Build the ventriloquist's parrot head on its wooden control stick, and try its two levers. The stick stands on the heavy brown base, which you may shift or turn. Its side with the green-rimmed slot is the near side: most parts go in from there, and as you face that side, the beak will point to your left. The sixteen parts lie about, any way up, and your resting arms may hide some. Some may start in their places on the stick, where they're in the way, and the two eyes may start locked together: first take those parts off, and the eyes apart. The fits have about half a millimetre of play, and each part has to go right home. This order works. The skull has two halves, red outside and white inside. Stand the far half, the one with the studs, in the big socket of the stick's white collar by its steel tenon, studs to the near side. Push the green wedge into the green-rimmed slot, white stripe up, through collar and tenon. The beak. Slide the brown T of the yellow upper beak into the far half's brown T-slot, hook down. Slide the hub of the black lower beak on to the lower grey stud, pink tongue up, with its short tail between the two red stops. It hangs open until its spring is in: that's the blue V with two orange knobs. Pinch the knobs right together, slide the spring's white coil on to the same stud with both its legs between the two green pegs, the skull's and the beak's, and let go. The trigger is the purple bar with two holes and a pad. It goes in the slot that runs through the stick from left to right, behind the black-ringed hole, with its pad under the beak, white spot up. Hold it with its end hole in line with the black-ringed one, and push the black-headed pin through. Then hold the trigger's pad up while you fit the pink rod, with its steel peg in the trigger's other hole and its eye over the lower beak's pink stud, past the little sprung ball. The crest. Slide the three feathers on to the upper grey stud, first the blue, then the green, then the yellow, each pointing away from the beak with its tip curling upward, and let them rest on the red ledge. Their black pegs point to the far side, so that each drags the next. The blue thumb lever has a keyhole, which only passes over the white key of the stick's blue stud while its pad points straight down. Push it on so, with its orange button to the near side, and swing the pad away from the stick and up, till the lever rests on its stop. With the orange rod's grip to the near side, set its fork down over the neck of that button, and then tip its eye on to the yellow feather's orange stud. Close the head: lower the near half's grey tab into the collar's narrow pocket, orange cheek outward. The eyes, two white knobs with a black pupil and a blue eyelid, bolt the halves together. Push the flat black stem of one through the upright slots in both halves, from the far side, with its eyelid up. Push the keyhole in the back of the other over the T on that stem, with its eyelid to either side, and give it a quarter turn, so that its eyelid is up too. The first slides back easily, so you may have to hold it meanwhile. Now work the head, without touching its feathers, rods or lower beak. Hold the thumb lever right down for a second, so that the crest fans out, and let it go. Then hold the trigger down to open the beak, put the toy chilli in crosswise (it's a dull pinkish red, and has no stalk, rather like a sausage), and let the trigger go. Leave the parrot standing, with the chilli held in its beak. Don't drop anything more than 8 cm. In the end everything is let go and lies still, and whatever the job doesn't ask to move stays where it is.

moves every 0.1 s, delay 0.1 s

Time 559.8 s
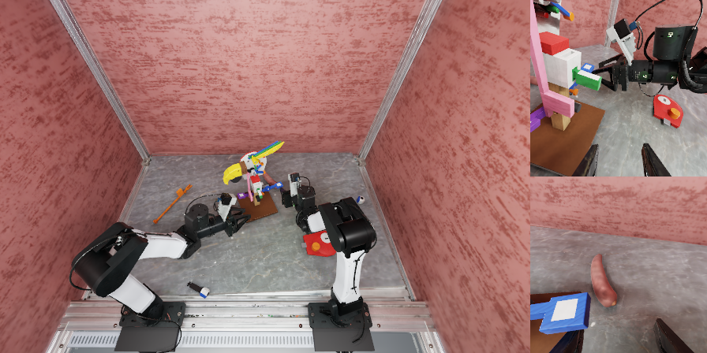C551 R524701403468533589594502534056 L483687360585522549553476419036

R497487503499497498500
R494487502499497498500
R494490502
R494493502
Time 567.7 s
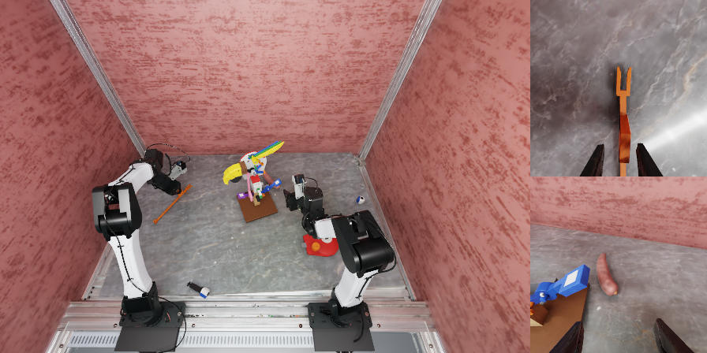C551 R527695394466534588593501536056 L399712403516595527586500449026

L508513502
L508510500
L507508500
L507507499
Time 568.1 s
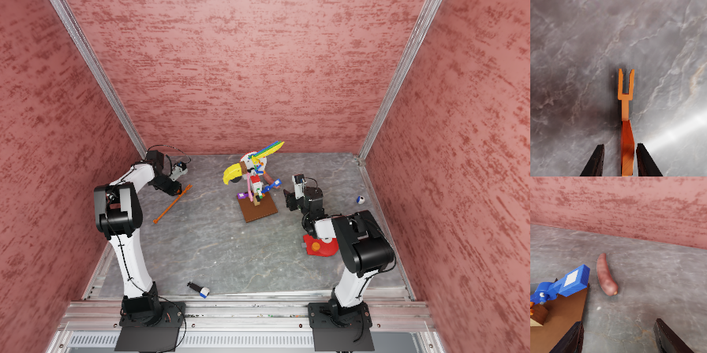C551 R527695394466534588593501536056 L399714403516595527586500449026

L507506499
L507506499
L507506498
L506505499
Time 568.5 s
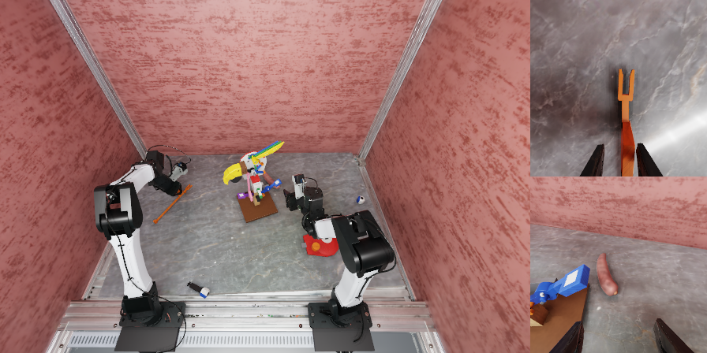C551 R527695394466534588593501536056 L399715403516595527586500449026

L505503500
L503501501
hold
hold
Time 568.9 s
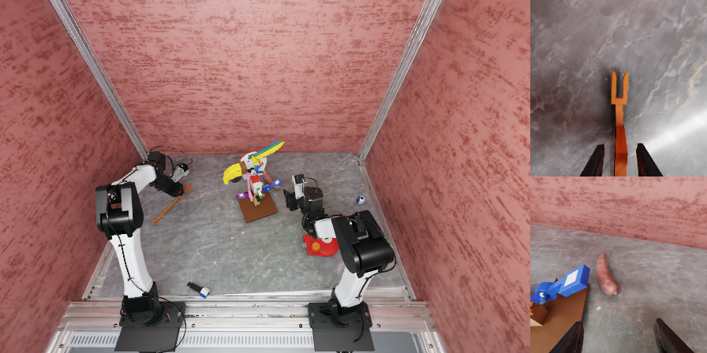C551 R527695394466534588593501536056 L401716403517595527586499448026

L500500499499500500474
L500500499500501500474
L500500499500501500490
L499500499499501500492
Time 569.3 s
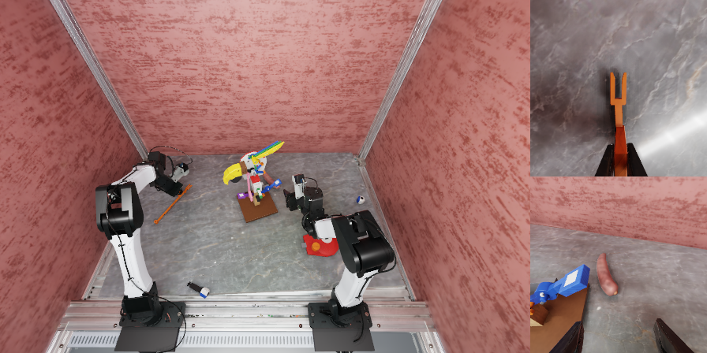C551 R527695394466534588593501536056 L401716403517595527586499449009

L499500499499501500492
L500500499499500500492
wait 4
L503489496500502500492
L506478492500505501492
L515474481500510501492
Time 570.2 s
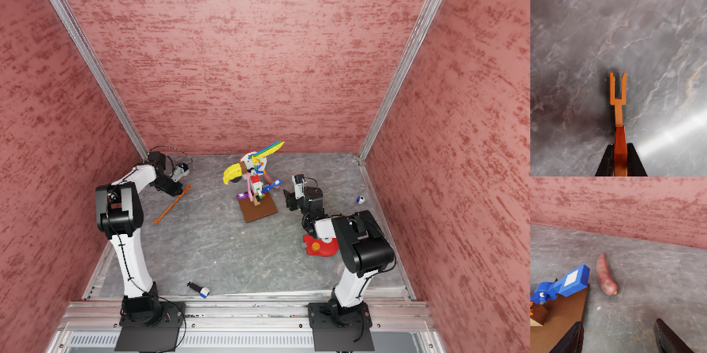C551 R527695394466534588593501536056 L401716403518595527586499448009

L523470471501514501492
L521471476503512500492
L524473476505514499492
L525477477507515499492
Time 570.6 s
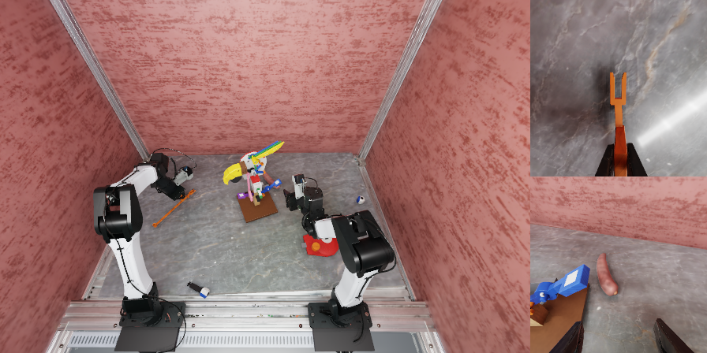C551 R527695394466534588593501536056 L407713395521596520579496439009

L528481474506516499492
L530481473507517500492
L530481474507517500492
L528483470506517501492
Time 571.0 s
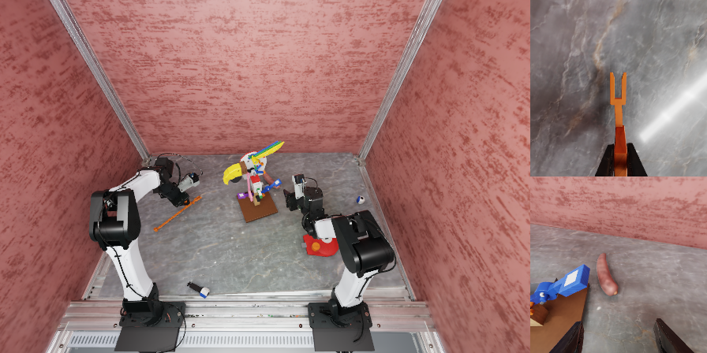C551 R527695394466534588593501536056 L414712386524596516571494430009

L520484480506513501492
L522485481506513500492
L525486479506513499492
L531487473506515499492
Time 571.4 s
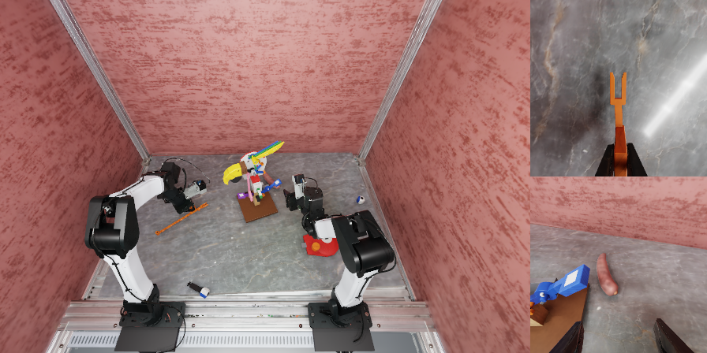C551 R527695394466534588593501536056 L422711378526596513560495420009

L525485481506512499492
L526485483507512499492
L527487482506512499492
L532488475505514499492
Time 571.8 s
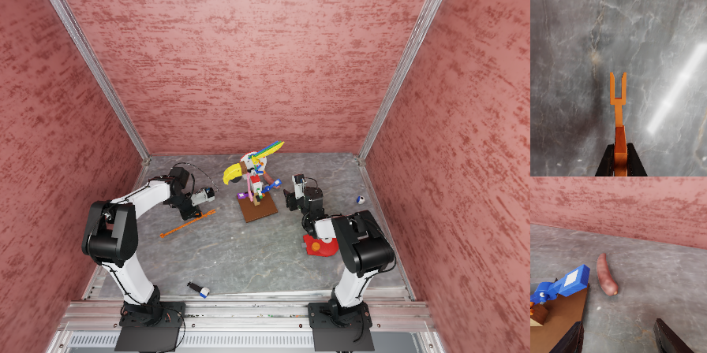C551 R527695394466534588593501536056 L431710369528596510547495412009

L525488483505511499492
L526488484505511498492
L529489483505511498492
L535490479505514498492
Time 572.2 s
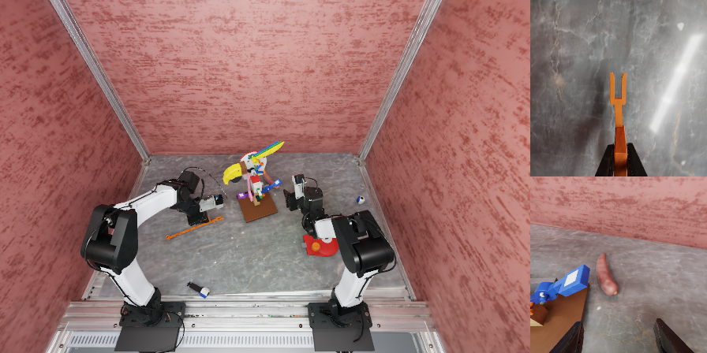C551 R527695394466534588593501536056 L441709363529595507536496407009

L529489484505511498492
L528488487505510498492
L530489487505510498492
L536489484505512498492
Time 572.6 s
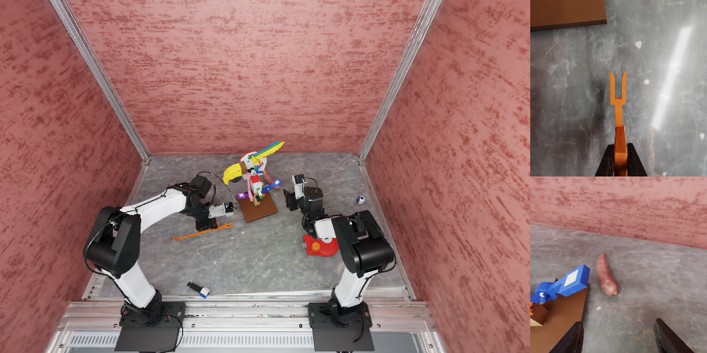C551 R527695394466534588593501536056 L451709357530595502523495403009

L529488489505509498492
L528489491504508498492
L531488492503508498492
L539489490503510498492
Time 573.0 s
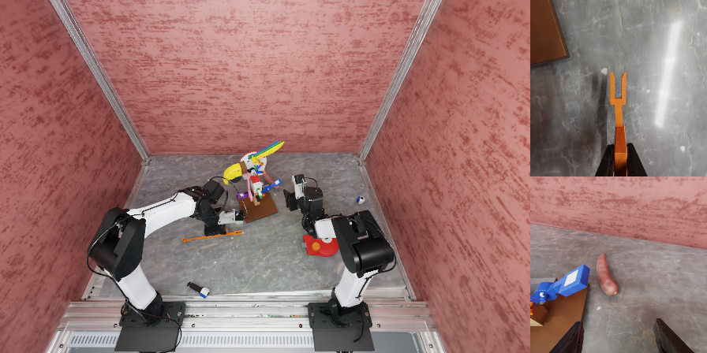C551 R527695394466534588593501536056 L460709351530595499510496401009

L545491487502513499492
L542494486500512500492
L540494487500511500492
L540494487500511500492
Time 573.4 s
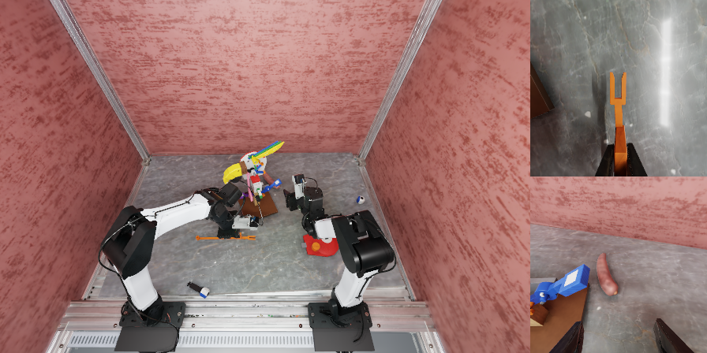C551 R527695394466534588593501536056 L475708346530595495494496400009

L541493487500512499492
L540494487500512499492
L541494490501512499492
L542494491501512498492
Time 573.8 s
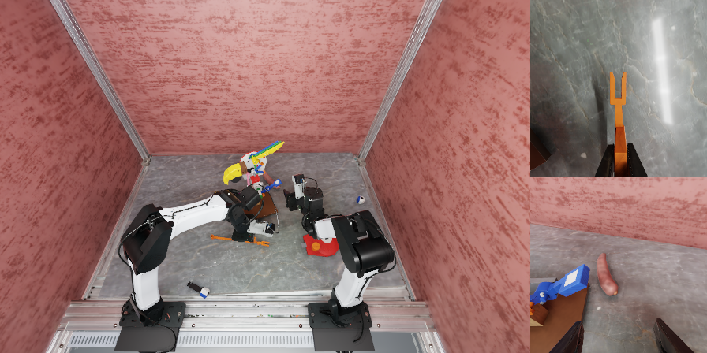C551 R527695394466534588593501536056 L489708342528595490481495402009

L539495492501511497492
L535498495502510496492
L530499498503509496492
L526499500503507495492
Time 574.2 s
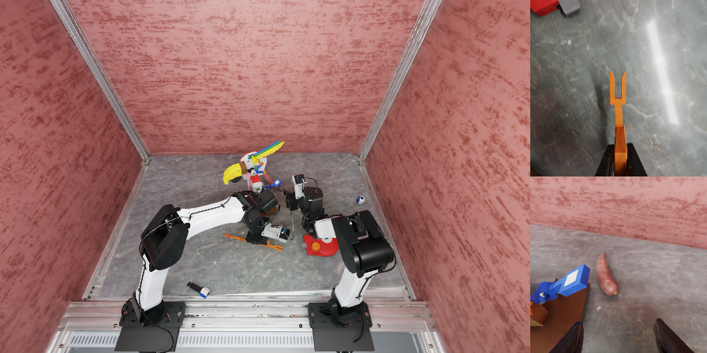C551 R527695394466534588593501536056 L501709340528595487470496405009

L519503501503505496492
L514505501503503496492
L511505502503503496492
L509504502503502496492
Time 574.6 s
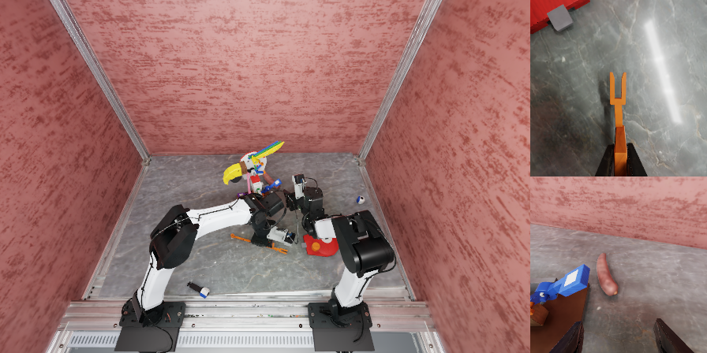C551 R527695394466534588593501536056 L505712339528595486466496406009

L506505501502502497492
L503506500
L501509498
L500509497500501500492
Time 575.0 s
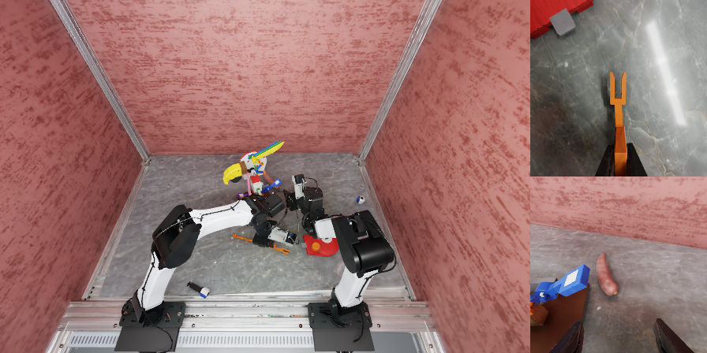C551 R527695394466534588593501536056 L506714340529595487465498406009

L500507498
L502504499
L502501499
L502501499
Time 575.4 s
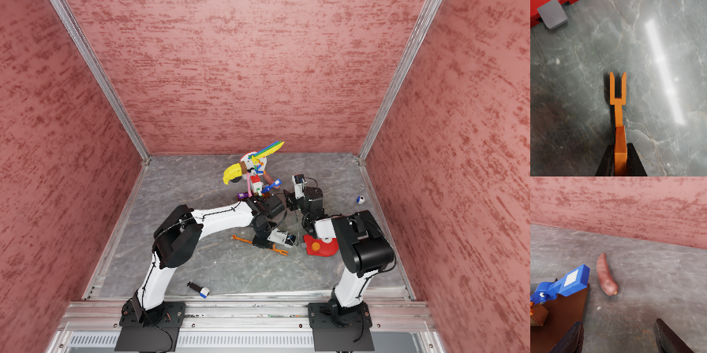C551 R527695394466534588593501536056 L506716339528595486465497406009

L502501499
L502501499
L501501499
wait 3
L499501499
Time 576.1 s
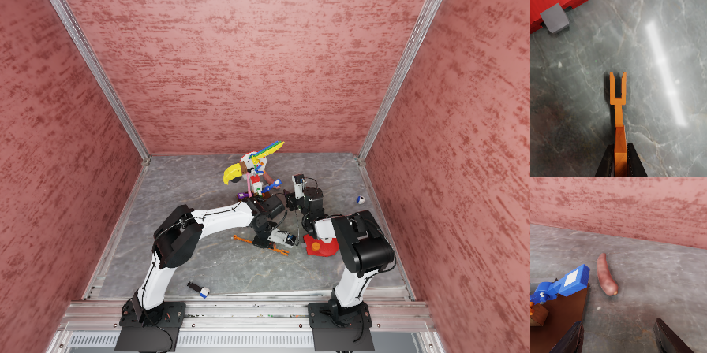C551 R527695394466534588593501536056 L506716339529595486464498407009

L498501501501500500519
L497501502500499500519
L497501502500500500516
L499498503
L499498503
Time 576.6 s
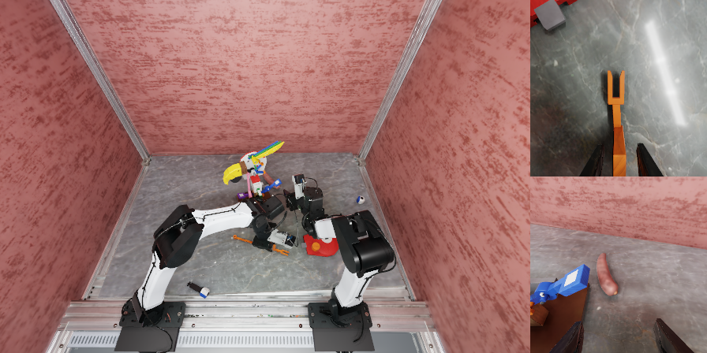C551 R527695394466534588593501536056 L506717339529595486464497407027

L500497502
L500497502
L500498502
L500498502
L500498502
L500498502
L500498502
L500498502
L501498502
L501498502
L501498502
L501498501
L501498501
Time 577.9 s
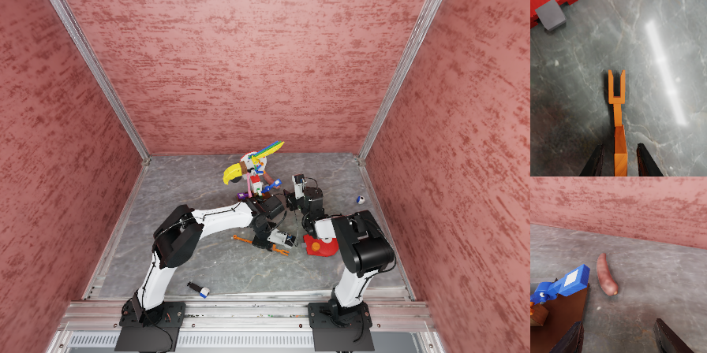C551 R527695394466534588593501536056 L506717339529595486464498407027

hold
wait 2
R501504499498500500470 L496486498500500501500
R501509497496500500470 L491474496500500502500
R498514489491498496483 L491466489501502503500
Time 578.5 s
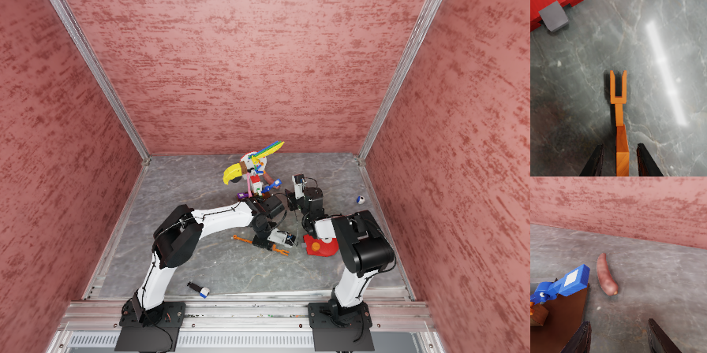C551 R527695394466534587593501536036 L506716339529595486464498407027

R495518481487496493500 L491461483503504503500
R495519475483495490500 L495463475506506503500
R496515472483495489500 L497469470508507504500
R496511471484494489500 L498476463509509505500
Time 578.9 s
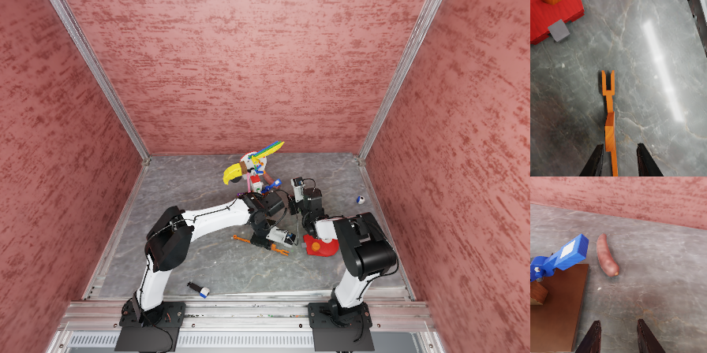C551 R527700389467547582593500538027 L505707336528595487461499408027

R497509472484494488500 L495482461509509506500
R497506474485494488500 L490486460509508506500
R497503475486494488500 L487488460508507507500
R495498472486492487500 L485489461509506507500
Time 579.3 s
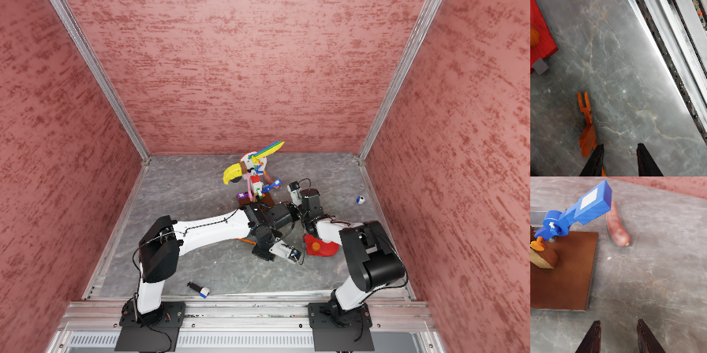C551 R526704381468563571590497543027 L507701323525596490450504413027

R495493469486491485500 L484489462509506506500
R494489468486489483500 L478491461510506507500
R494487467486489482500 L475491461510507508500
R498493475489492486500 L479494475508504506500
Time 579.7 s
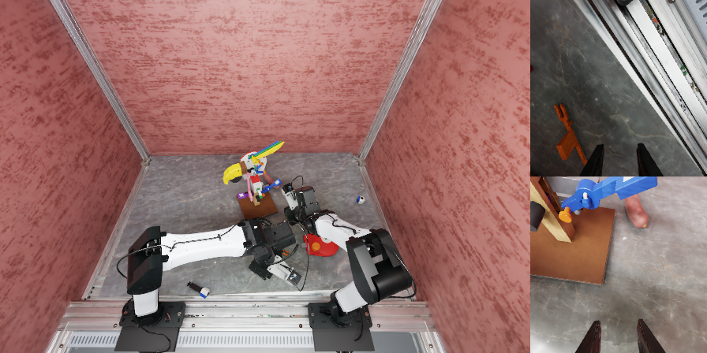C551 R524703374470574561586493551027 L505698311521598494442507419027

R500496475488493486500 L475496477508503507500
R501497475488493486500 L470499476509503508500
R498493478490493488500 L467499475509504509500
R497492479491492488500 L464499472509505510500
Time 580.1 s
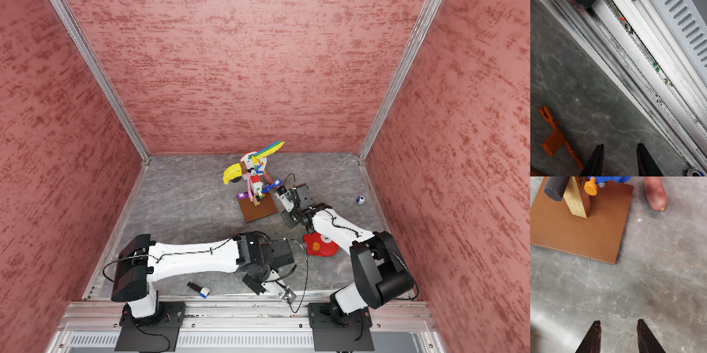C551 R522701368475583549580489558027 L501696301516599498436509423027

R499495478490492488500 L460502475509504510500
R498495478489492487500 L456505476509503512500
R497496478489492487500 L452508479509502513500
R497499478488492486500 L451509484508501514500
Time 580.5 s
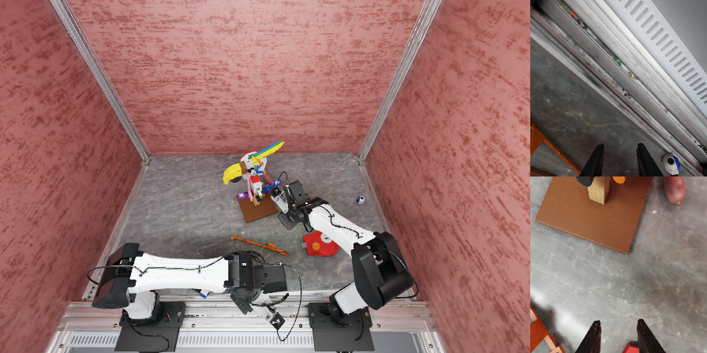C551 R520698363480589541574487565027 L492696290508600502429507430027

R498501476487492486500 L448511487508500515500
R498502477487492486500 L446512492508498516500
R499501477487492486500 L445514495507497517500
R499501477487492486500 L448513499507495517500
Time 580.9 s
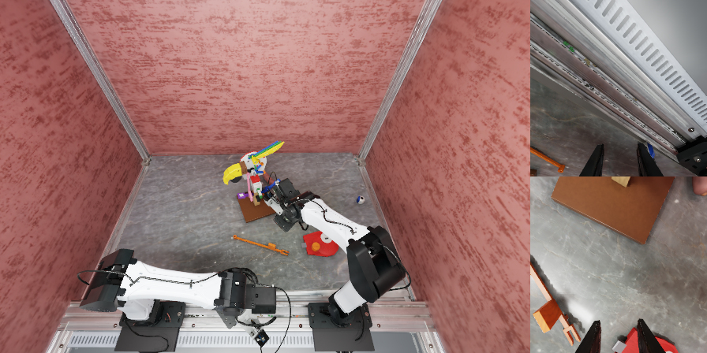C551 R517698358487595530567486573027 L478701283493600506426499432027

R499501476486492486500 L447513503506493518500
R498501475486491485500 L447514505505491518500
R500501477487492486500 L451511506505491516500
R500502476486492485500 L450510507505488517500
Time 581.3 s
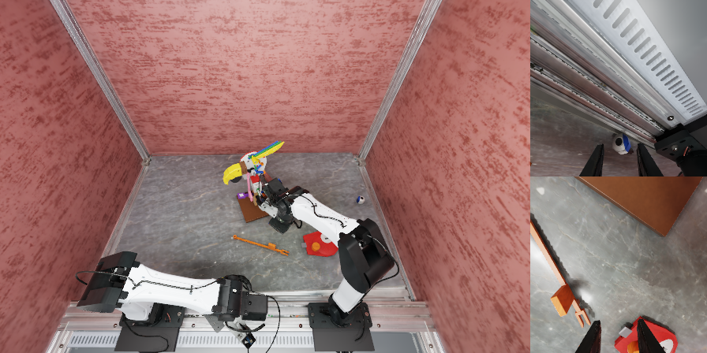C551 R515698354495598520560487579027 L467705282479598507430491429027

R500502474484491483500 L449509508504486518500
R501501478487493486500 L457506508504488515500
R501502476485492485500 L456505508503486517500
R502502473484491484500 L455505507502484518500
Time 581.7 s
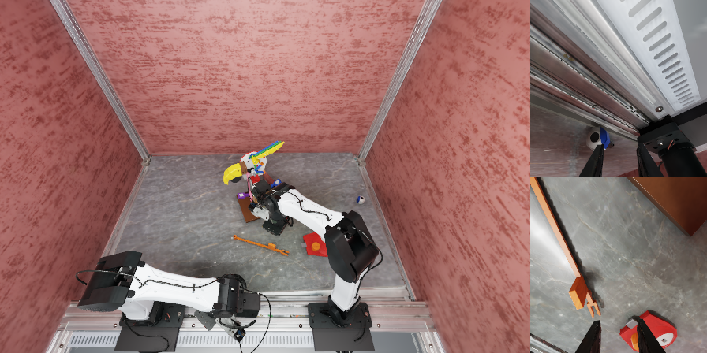C551 R511699350504599509552490585027 L455710284466594506440483421027

R494504477484490483500 L450506508502480520500
R490506478484489484500 L448506507502479521500
R488508479485489485500 L452504506502478520500
R488508479485489485500 L456503505501477518500
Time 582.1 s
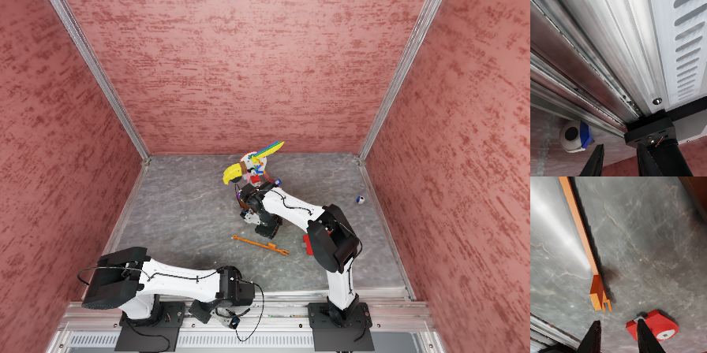C551 R505702345516599497543495590027 L445712287454589498460477411027

R496504482488492488500 L461501505501476516500
R504500485491495491500 L464500504501476515500
R511495487494497493500 L468499505502476513500
R511493489495498494500 L470498506503476512500
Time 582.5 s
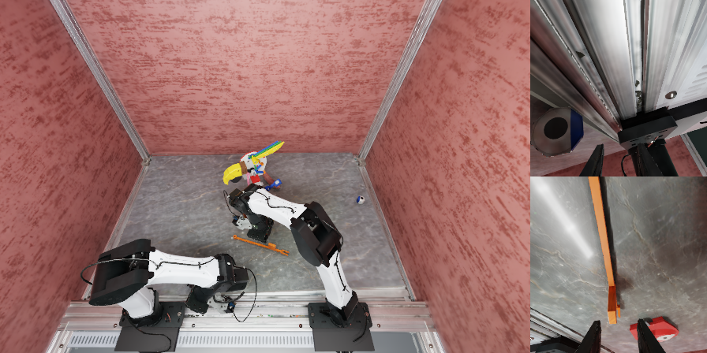C551 R501706343523597492536499593027 L438714290449585485487475404027

R510493491495498495500 L475498504502479510500
R510494491496498495500 L481498503502483507500
R508494492496499496500 L485499501502486505500
R506496494497499497500 L487500501502487504500
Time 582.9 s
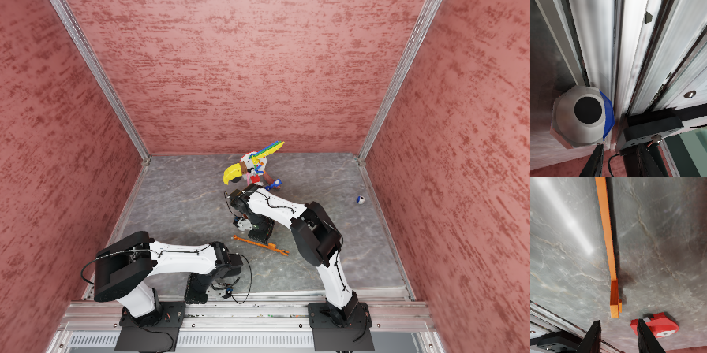C551 R502705342525596490536501593027 L435715293451583475509476403027

R504497497 L490500505503484502500
R502498498 L492499510505480500500
L495498515507478497500
L497497518509478496500
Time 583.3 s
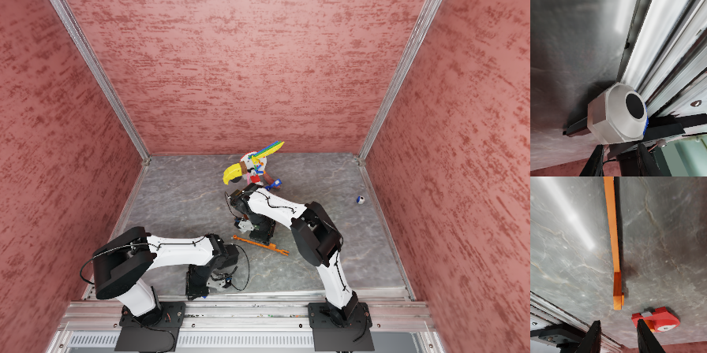C551 R504704341528595488535502594027 L435716296456585470523478405027

L499496521510478495500
L501495524511479494500
L503493528512479493500
L505491530514480492500
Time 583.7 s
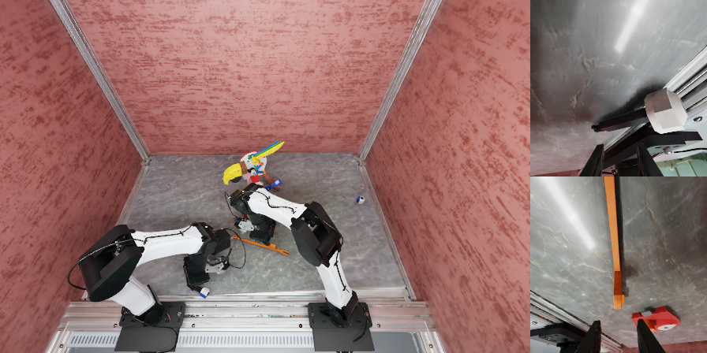C551 R504704340528595487535502594027 L436715305473591469546484413027

L504489533515481492500
L503488534515481492500
L501485536516482492500
L501483538517482492500
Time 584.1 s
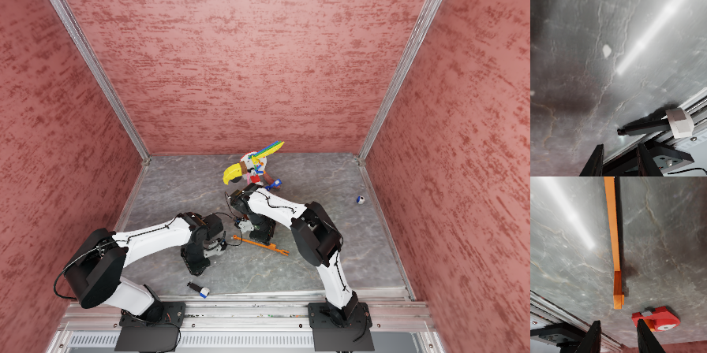C551 R504704340528595487535502594027 L438712315489597479562490422027

L499480538518482491500
L498478540518482491500
L496475540519483492500
L495473540519483492500
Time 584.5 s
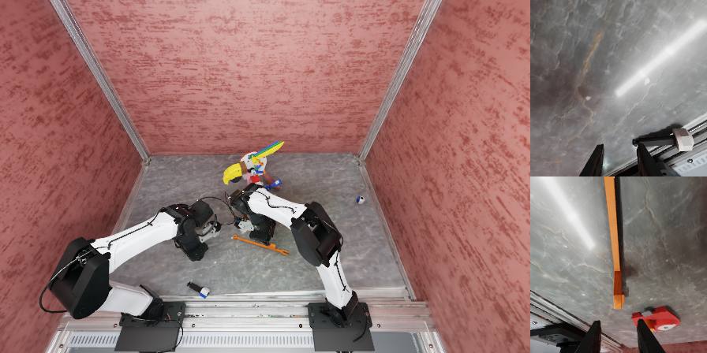C551 R504704340528595487535502594027 L438706327502600495574495433027

L496480528514488495500
L493478528515488495500
L492476529516487495500
L492478525514489496500
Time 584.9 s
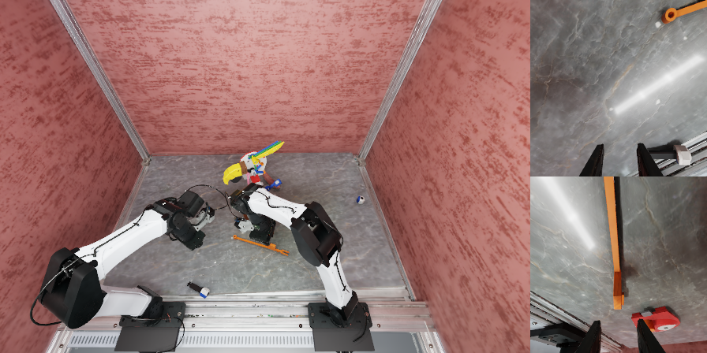C551 R504704341528595488535502594027 L437700336510599509582497443027

L491472529516488495500
L489470530517487495500
L489473526515488496500
L489469527517488496500
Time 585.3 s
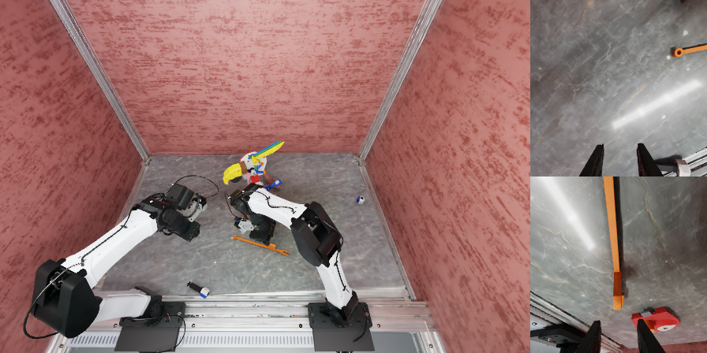C551 R504704341528595488535502594027 L434692344514596523588499452027

L487466528518487496500
L487469525517488496500
L484466524517488496500
L484467521516488497500
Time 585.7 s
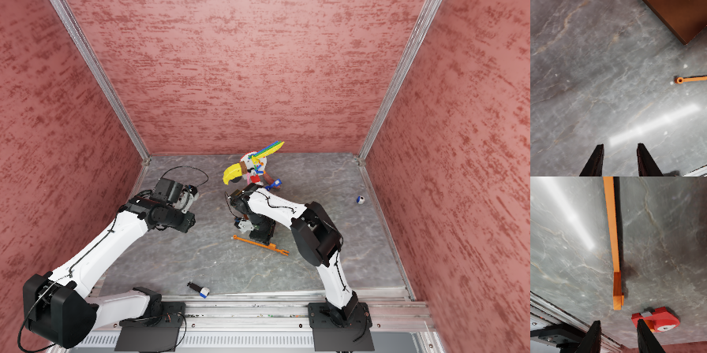C551 R504704341528595488535502594027 L432685349516592535592499460027

L484468520516488497500
L488475516513491498500
L489477514511492499500
L489479513510492499500
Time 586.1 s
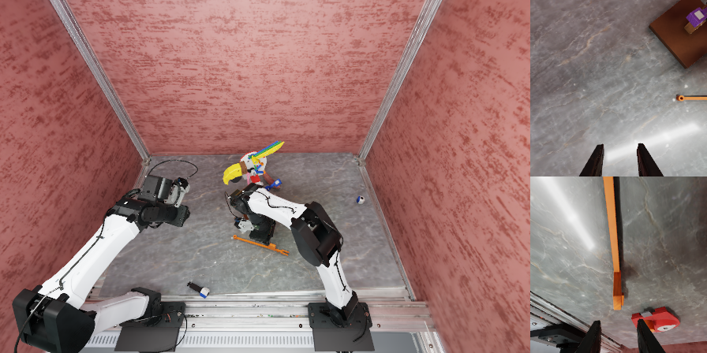C551 R504704341528595488535502594027 L428678353517587547595499469027

L489478513511492499500
L489480511510493499500
L491481511510493500500
L491482511509494500500
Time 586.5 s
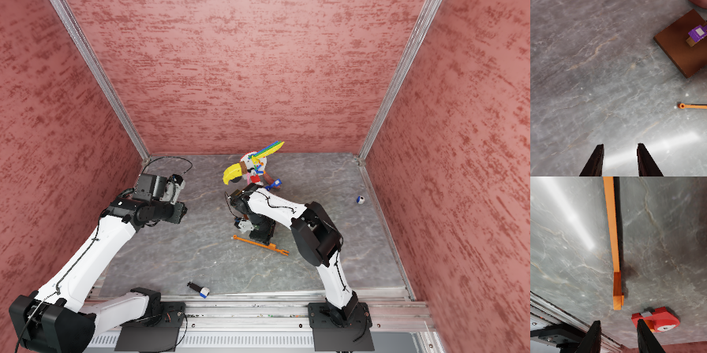C551 R504704341528595488535502594027 L426674355516584552596498473027

L492482511509494500500
L491481511509494500500
L492482510509494500500
L493485509508495500500
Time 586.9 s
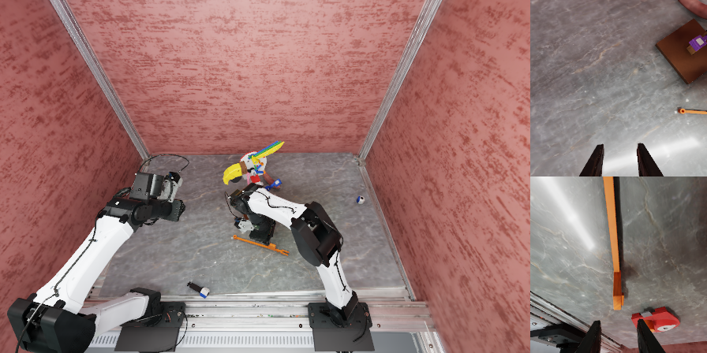C551 R504704341528595488535502594027 L425672356515582555597498475027

L494487507507495500500
L495489507507496501500
L495489507507496501500
L495489507507496501500
